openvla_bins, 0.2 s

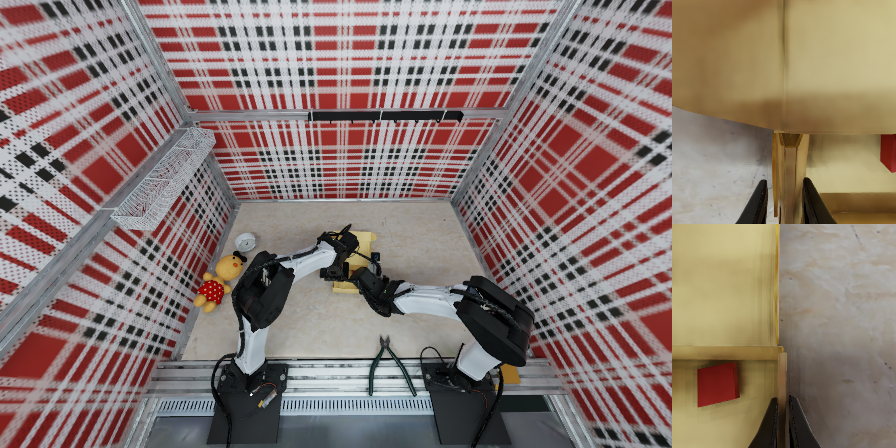R 136 204 814, 5 -10 99, 100 3 -4, 10. L -5 209 824, 1 55 84, 100 6 -5, 26. Camera 799, -1 -64 -77

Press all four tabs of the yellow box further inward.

128 128 128 128 128 128 23 128 128 128 128 128 128 68
